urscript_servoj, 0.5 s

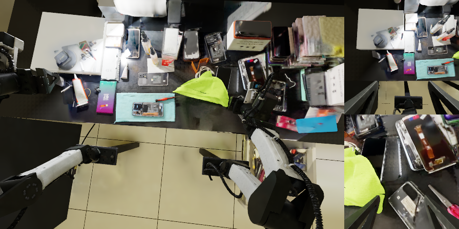R joints -13 82 30 -2 -8 -6, 320 -359 43, 60 0 -80, -6 -100 -5, 85. L joints 13 76 98 -84 6 11, 272 357 324, 49 1 -87, 1 -100 0, 94. Camera 134 -83 759, 13 6 -99, 9 -99 -4
servoj([-0.2191, 1.4259, 0.5233, -0.0395, -0.1320, -0.0983]) # right
rq_move(24) # right
servoj([0.2254, 1.3248, 1.7120, -1.4599, 0.1013, 0.1899]) # left
rq_move(0) # left

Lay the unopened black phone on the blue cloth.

servoj([0.0035, 1.6391, 0.7701, 0.0898, 0.0930, 0.0977]) # right
